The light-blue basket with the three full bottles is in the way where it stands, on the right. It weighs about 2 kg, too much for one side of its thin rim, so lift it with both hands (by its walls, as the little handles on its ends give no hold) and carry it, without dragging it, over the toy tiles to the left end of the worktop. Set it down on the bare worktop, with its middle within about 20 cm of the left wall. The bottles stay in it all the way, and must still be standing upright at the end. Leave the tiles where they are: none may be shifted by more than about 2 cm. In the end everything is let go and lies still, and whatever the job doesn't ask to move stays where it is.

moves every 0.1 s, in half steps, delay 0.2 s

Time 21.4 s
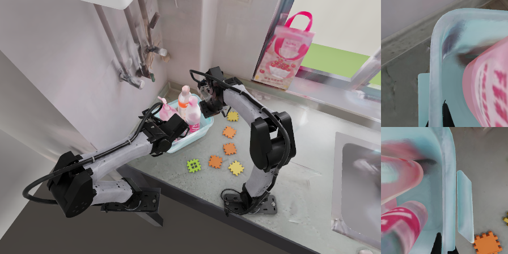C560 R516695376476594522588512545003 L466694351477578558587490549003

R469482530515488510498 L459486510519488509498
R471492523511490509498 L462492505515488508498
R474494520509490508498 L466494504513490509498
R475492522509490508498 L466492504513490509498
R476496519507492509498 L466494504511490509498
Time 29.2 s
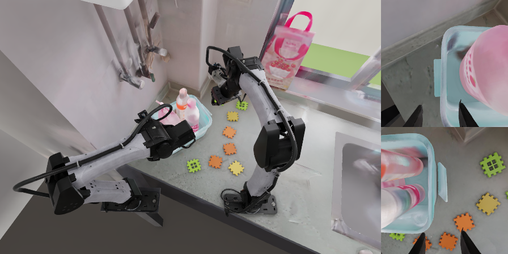C560 R526674377472594521585514551036 L468679340473576559584489553037

hold
hold
hold
hold
hold
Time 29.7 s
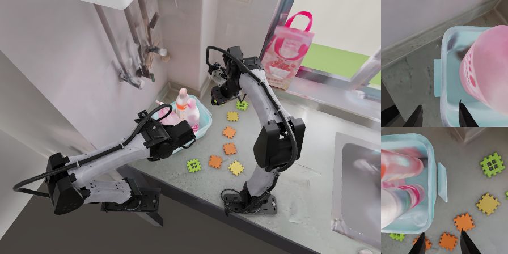C560 R526674377472594522585513551036 L468679340473576559584489553037

done
